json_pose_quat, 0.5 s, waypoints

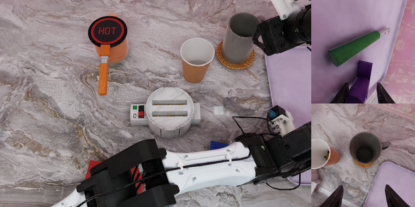R 432 -230 181, 51 22 -83, 42 -91 1, 64. L 212 -338 32, 24 -75 -62, 18 -59 79, 42. Camera -5 1 723, 45 2 -89, 1 -100 -2
{"right": {"position": [0.432, -0.230, 0.181], "rotation": [0.058, -0.935, -0.206, -0.283], "gripper": 0.064}, "left": {"position": [0.212, -0.338, 0.032], "rotation": [0.433, 0.888, 0.137, 0.069], "gripper": 0.042}}

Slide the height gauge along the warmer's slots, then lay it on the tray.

{"left": {"position": [0.207, -0.327, 0.082], "rotation": [0.435, 0.888, 0.135, 0.070]}}
